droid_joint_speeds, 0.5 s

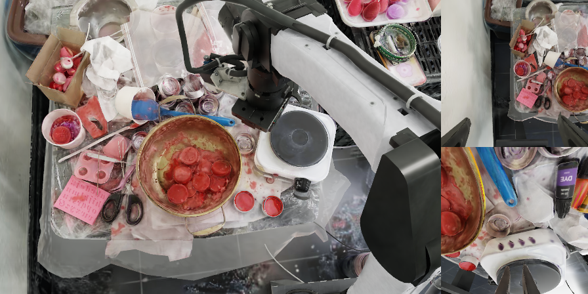R joints 20 114 90 -72 4 -33, 332 -119 84, -7 -9 -99, 80 -60 0, 11. L joints 13 78 99 -84 7 11, 277 273 317, 47 -2 -88, -1 -100 2, 92. Camera 106 6 678, 29 -8 -95, -9 -99 5

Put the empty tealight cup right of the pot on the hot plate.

[0.03, 0.02, -0.17, 0.22, 0.00, -0.29, 0.86, 0.00, 0.00, 0.00, 0.00, 0.00, 0.00, 0.00]
